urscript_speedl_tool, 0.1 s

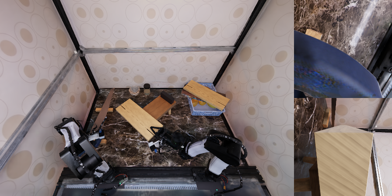R 30 743 361, -80 5 60, -5 -100 2, 19. L -351 784 266, 22 97 -8, 39 -17 -90, 28. Camera 891, -1 76 65, 100 1 0

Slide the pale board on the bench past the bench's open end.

speedl(in_tool([0.002, 0.005, 0.001, -0.05, 0.02, 0.01]), a=5) # right
rq_move(255) # right
speedl(in_tool([0.059, 0.016, 0.016, -0.22, 0.15, -0.12]), a=5) # left
rq_move(255) # left
